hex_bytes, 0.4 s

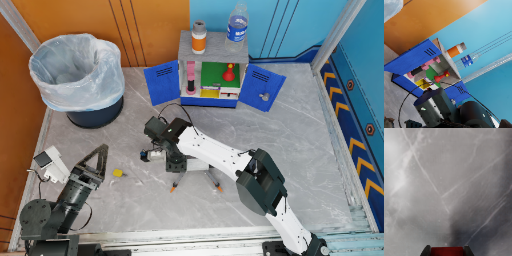R -52 814 285, -4 100 -1, 0 1 100, 28. L -225 565 233, 38 -6 92, 44 -86 -25, 93. Camera 860, 0 88 47, 100 0 0

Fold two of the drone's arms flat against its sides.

8128916109C29E6A22FFF800800800800800800015
